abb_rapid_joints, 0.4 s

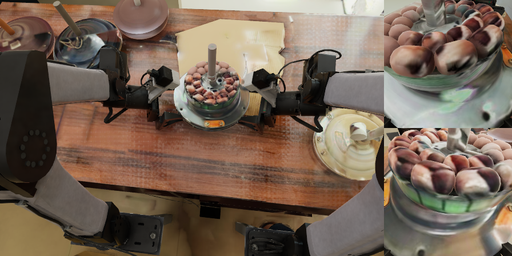R joints -4 111 55 -24 -63 -79, 334 -68 56, 14 89 -43, 99 -16 -1, 92. L joints 5 107 49 -15 65 71, 327 83 59, 19 -89 -42, -97 -23 3, 92. Camera 66 4 575, 34 8 -94, 10 -99 -5
T_ROB_R: MoveAbsJ [-4.1,111.3,54.7,-24.2,-63.2,-79.5], vmax, fine, tool0;
T_ROB_R: g_MoveTo 92.0;
T_ROB_L: MoveAbsJ [5.4,107.4,48.7,-15.4,65.1,71.4], vmax, fine, tool0;
T_ROB_L: g_MoveTo 92.0;

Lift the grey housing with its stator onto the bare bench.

T_ROB_R: MoveAbsJ [-3.7,100.8,43.4,-20.4,-73.9,-85.3], vmax, fine, tool0;
T_ROB_L: MoveAbsJ [8.5,98.3,39.3,-17.5,76.6,82.4], vmax, fine, tool0;
